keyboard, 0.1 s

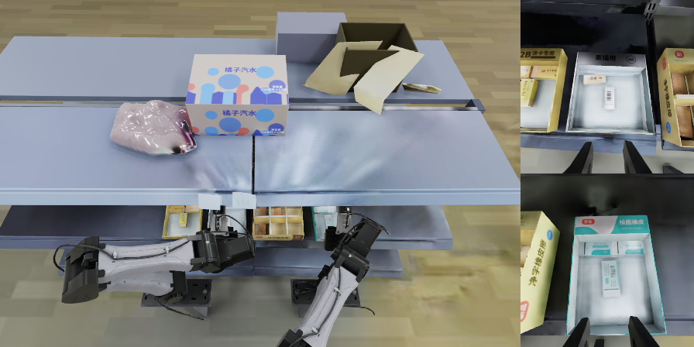R 253 880 348, 0 71 70, 100 0 0, 34. L -107 848 331, -2 70 72, 100 -1 4, 28. Camera 971, 1 84 54, 100 -1 0

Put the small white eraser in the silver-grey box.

esc
